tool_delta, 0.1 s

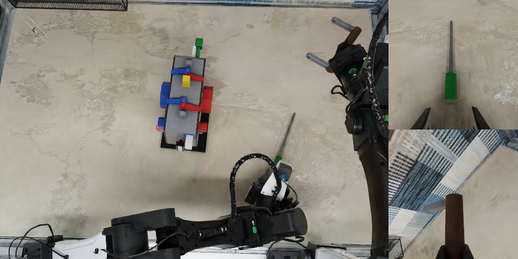R 328 709 402, 7 50 86, 64 64 -43, 17. L 214 962 176, 33 52 79, 92 0 -39, 36. Camera 1002, 1 95 30, 100 -1 0

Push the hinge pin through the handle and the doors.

R500500500500500500483 L499498519500499500500
